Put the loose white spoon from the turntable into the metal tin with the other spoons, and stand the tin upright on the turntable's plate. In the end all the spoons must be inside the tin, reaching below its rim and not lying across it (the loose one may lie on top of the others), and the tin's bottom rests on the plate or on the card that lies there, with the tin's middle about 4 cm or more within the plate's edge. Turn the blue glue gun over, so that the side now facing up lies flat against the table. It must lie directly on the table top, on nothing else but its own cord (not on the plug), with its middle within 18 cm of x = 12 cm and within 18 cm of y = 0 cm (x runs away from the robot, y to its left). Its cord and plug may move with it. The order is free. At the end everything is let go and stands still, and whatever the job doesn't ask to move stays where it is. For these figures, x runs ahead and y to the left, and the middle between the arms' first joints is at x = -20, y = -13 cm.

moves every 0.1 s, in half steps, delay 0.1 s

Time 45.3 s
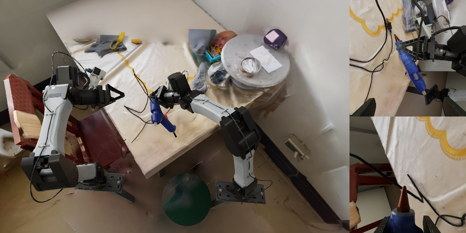C563 R475706381426560531562579496041 L445676362574557536566428479080

R493528525548484421490 L454524510501502534500
R496578523539488415490 L462526509494498524500
R502600521533490416490 L474530506488496513500
R508594520530492419490 L483530505485494506500
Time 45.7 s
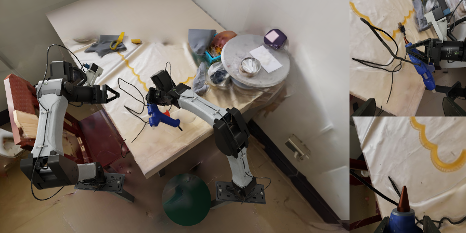C563 R472710381451579538587547515041 L440674363564566539577443470080

R510566524529494432490 L486530503483494500500
R510546526526494442490 L488528503484494498500
R513532523522496452490 L490528502484494498500
R513530521517496463490 L491526504483492496500
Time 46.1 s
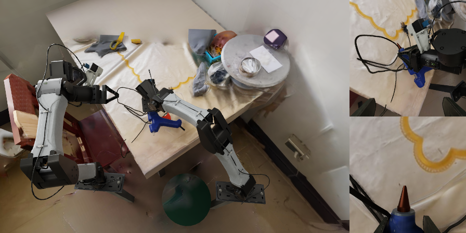C563 R471723381478587544597514521041 L439675363563568539578446469080

R513532516513496473490 L491526504481492497500
R512536513508496482490 L490526502481492497500
R510540509506496487490 L491526504483492496500
R509546505503496490490 L492526501483492496500
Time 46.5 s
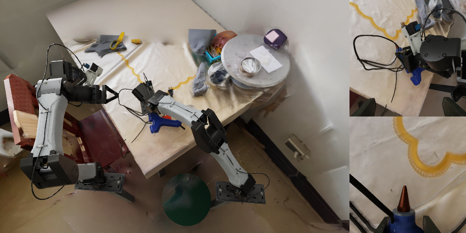C563 R471727384486586549598504521041 L439675363563568539578446469080

R514560497499496487490 L492526501483492496500
R520572492496496484490 L492526501483492496500
R522570489496496484490 L492526501483492496500
R520560490496496484490 L492526501483492496500
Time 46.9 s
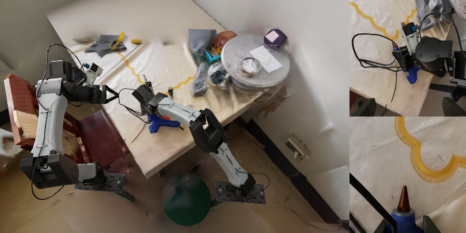C563 R470732385485585551598505521041 L439675363562568539578446469080

R518544491497496486490 L492526501483494496500
R517534493497496486490 L496522500486494497500
R517530493497496488490 L497516499490496497500
R517530493497496488490 L499512496493496499500
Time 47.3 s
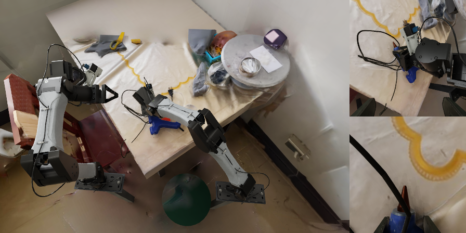C563 R470734385485585551598504521041 L438677364562569537578444473080

R516530491497496486490 L501512497493498499500
R518530491497496486490 L500512496493498499500
R516530491497496488490 L501510497493498499500
R516528491497496488490 L501510497493498499500
R518530491497496486490 L501510497493498499500
R518530491497496486490 L501510497493498499500
R516528491497496488490 L501510497493498499500
R516528491497496488490 L501510497495498498500
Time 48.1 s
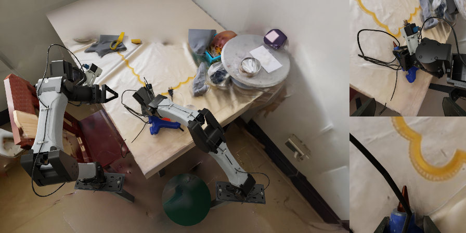C563 R470735385485585551598504521041 L438677364562569537578444474080

R518530491497496486490 L501508497
R518530491497496486490 L501508497
R516528491497496488490 L500508496
R516528491497496488490 L501508497
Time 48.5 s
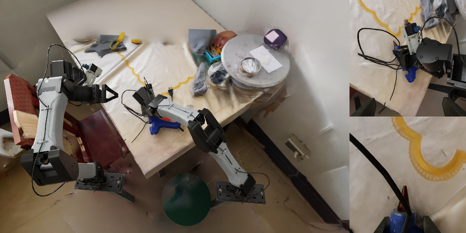C563 R470735385485585551598504521041 L438677364562569537578443475080

R518528491497496486490 L501506497
R518530491497496486490 L501504497
R516528491497496488490 L501504497
R516528491497496488490 L501504497
R518530491497496486490 L501504497
R518530491497496486490 L501504497
R518528491497496488490 L501504497
R516528491497496488490
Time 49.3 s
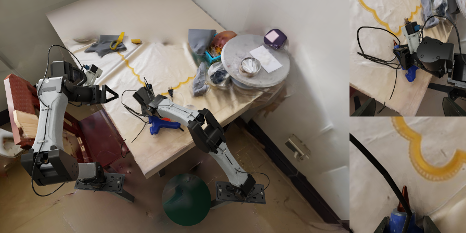C563 R470735385485585551598504521041 L438678364562570536578443476080

R518530491497496486490
R516528491497496488490
R516526491497496488490
R516528491497496488531
R516526491497496488531
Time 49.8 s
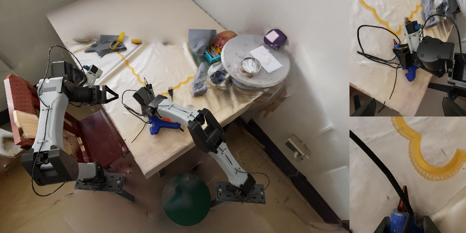C563 R470735385486585551598504521042 L438678363562570536578442476080

R516528491497496488526
R516528491497496488500
R516528491497494488500
R516528491497496486500
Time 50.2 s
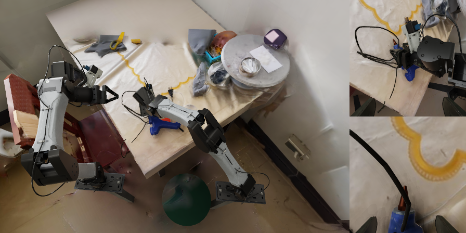C563 R470735385485585551598504521070 L438679363562570536578442476080

R518528491497496486500
R514520492497496486500
R509510494497494488500
R503496497497494488500
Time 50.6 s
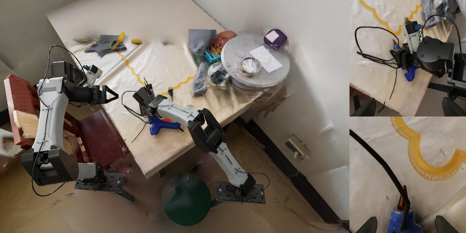C563 R471735384486585551598503521070 L438678364562570536578442476080

R496484501498496490500
R499458496499496492500
R506440487499496492500
R513428467499496492500
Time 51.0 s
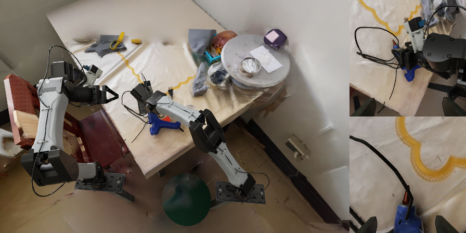C563 R470728384487586550598502522070 L438678363562569536578442476080

R514408454502496495500
R512398450
R512392454508500503500
R517422467505500502500
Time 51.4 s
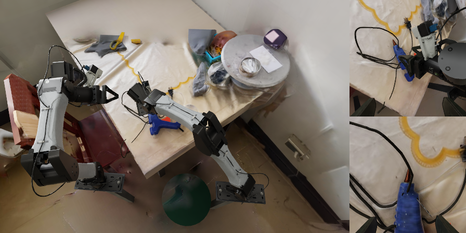C563 R471718377489587548597499524070 L438678363562569536578442476080

R523456476
R524484484500502494500
R523498487499502492500
R520498490499500492500
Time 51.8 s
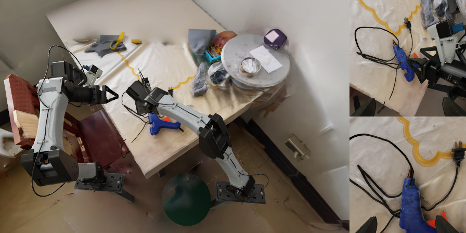C563 R471710374487586550597502523070 L438678363562569536578442476080

R518498491500500494500
R519498493500500494500
R519498493500500494500
R519498493500498494500
R519498493500498494500
R519498493500498494500
R517494493500498494500
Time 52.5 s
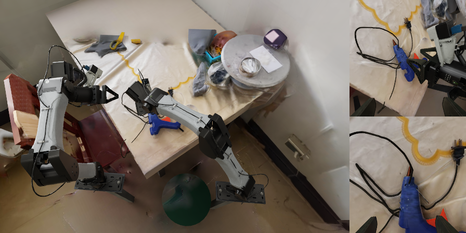C563 R471711374487586549597501523070 L438678363562569536578442476080

R517494493500498494500
R515494494
R517494493
R517494493
R515494494
R515494494
R515494494
R515494494
R515494494
R513492495
R511492496
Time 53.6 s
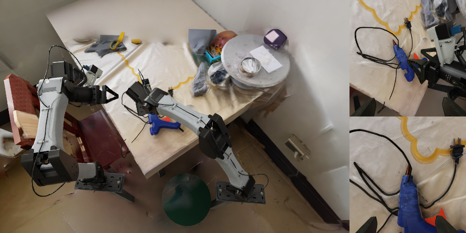C563 R472711373489586549597500523070 L438678363562569536578442476080

R507494497
R507498497
R507502497
R507502497
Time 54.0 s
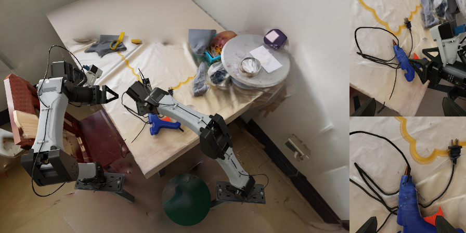C563 R472710373488586549597500523070 L438678363562569536578442476080

R506502498
R506500498
R506500498
R506500498
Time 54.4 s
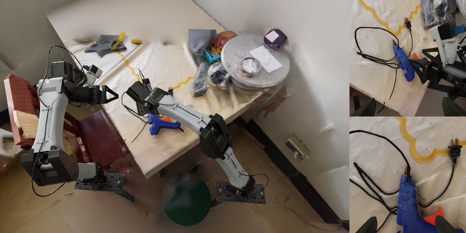C563 R472710373489586549597500523070 L438678363562569536578442476080

R506500498
R506500498
R506500498
R506500498
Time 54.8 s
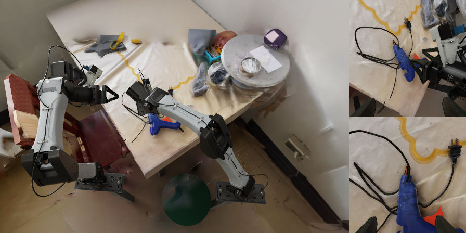C563 R472710373489586549597500523070 L438678363562569536578442476080

R506500498
R504500499
R504500499
R504498499
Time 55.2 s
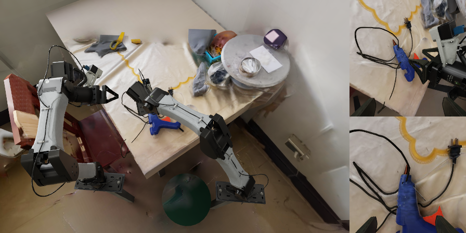C563 R472710373489586549597500523070 L438678363562569536578442476080

R504498499
done
